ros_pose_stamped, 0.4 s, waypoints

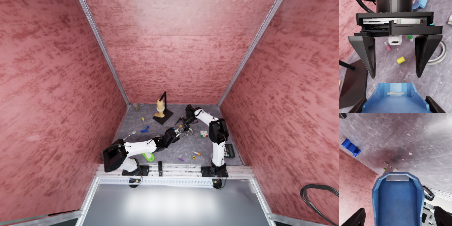R 325 -34 126, -28 72 -63, -61 -64 -46, 80. L 266 -2 163, 77 -43 -46, -63 -63 -46, 68. Camera -130 52 873, 64 0 -77, 1 -100 1
right_pose: {position: {x: 0.3245, y: -0.0342, z: 0.1261}, orientation: {x: -0.868, y: 0.251, z: 0.261, w: 0.341}}
right_gripper: {position: 0.0801}
left_pose: {position: {x: 0.2660, y: -0.0019, z: 0.1627}, orientation: {x: -0.738, y: 0.430, z: -0.519, w: 0.009}}
left_gripper: {position: 0.0678}

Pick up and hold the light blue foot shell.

right_pose: {position: {x: 0.3243, y: -0.0342, z: 0.1284}, orientation: {x: -0.868, y: 0.250, z: 0.260, w: 0.342}}
right_gripper: {position: 0.0798}
left_pose: {position: {x: 0.2659, y: -0.0021, z: 0.1626}, orientation: {x: -0.738, y: 0.431, z: -0.519, w: 0.008}}
left_gripper: {position: 0.0271}
